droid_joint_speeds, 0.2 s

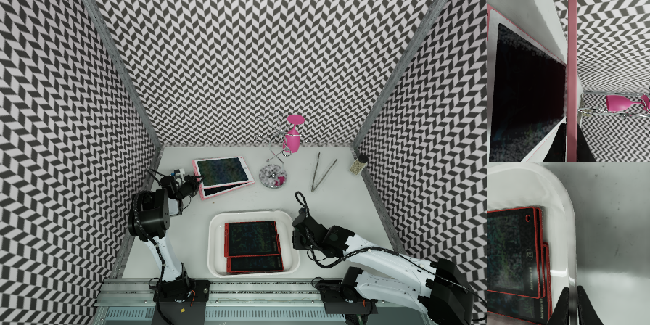R joints 50 63 35 -37 7 49, 172 -131 73, 36 23 -91, 4 -97 -23, 8. L joints 12 114 44 49 48 -66, 458 275 88, 77 -60 -24, 12 -24 96, 6. Camera -108 69 910, 63 1 -78, 0 -100 -1

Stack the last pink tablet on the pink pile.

[0.00, 0.00, 0.00, 0.00, 0.00, 0.00, 1.00, 0.01, 0.03, 0.00, 0.04, 0.03, -0.03, 1.00]
